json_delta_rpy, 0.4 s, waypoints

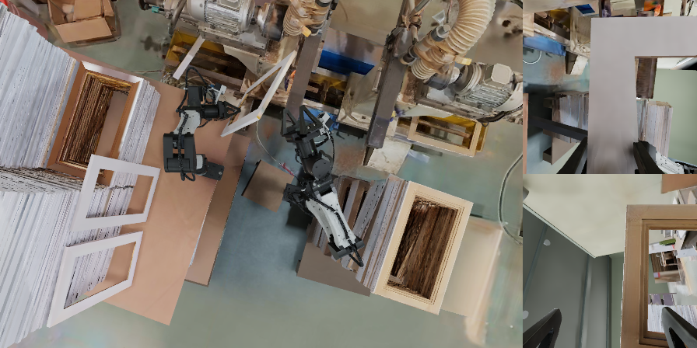R 239 -51 476, 76 59 27, 2 40 -92, 93. L 268 156 105, 35 -87 -35, 8 -34 94, 37. Camera 5 10 1349, 3 -2 -100, 28 -96 3

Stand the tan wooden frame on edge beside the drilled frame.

{"right": {"position": {"x": 5.0, "y": 3.0, "z": -27.6}, "rotation": {"roll": -4.1, "pitch": 3.8, "yaw": -0.1}, "grip": 1.00}, "left": {"position": {"x": 24.2, "y": 98.8, "z": 52.2}, "rotation": {"roll": 12.1, "pitch": -13.1, "yaw": 9.5}, "grip": 0.00}}
